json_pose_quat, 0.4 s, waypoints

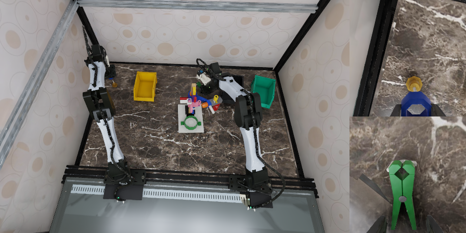R 537 -93 20, 34 27 -90, 62 -79 0, 44. L 559 474 100, 41 11 -90, 25 -97 -1, 32. Camera -156 48 978, 46 3 -89, 5 -100 0
{"right": {"position": [0.537, -0.093, 0.020], "rotation": [0.075, -0.922, -0.318, -0.210], "gripper": 0.044}, "left": {"position": [0.559, 0.474, 0.100], "rotation": [0.030, -0.968, -0.121, -0.217], "gripper": 0.032}}

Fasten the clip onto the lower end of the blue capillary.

{"right": {"position": [0.539, -0.088, 0.018], "rotation": [0.073, -0.921, -0.318, -0.215]}, "left": {"position": [0.560, 0.472, 0.077], "rotation": [0.026, -0.973, -0.117, -0.198], "gripper": 0.000}}
